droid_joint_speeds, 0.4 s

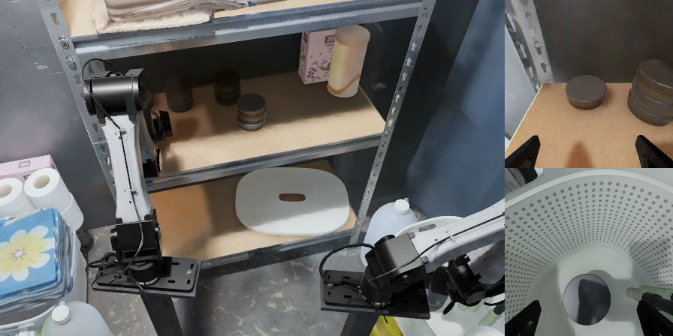R joints -73 156 42 44 -35 -57, 177 -478 -211, 63 -10 -77, -18 -98 -1, 94. L joints 13 123 32 77 -7 -2, 440 352 49, 92 33 -23, 34 -94 0, 94. Camera -417 -24 823, 67 6 -74, 9 -100 0

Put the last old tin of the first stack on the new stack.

[0.00, 0.00, 0.00, 0.00, 0.00, 0.00, 0.00, 0.03, 0.12, 0.20, -0.08, 0.03, 0.01, 0.00]
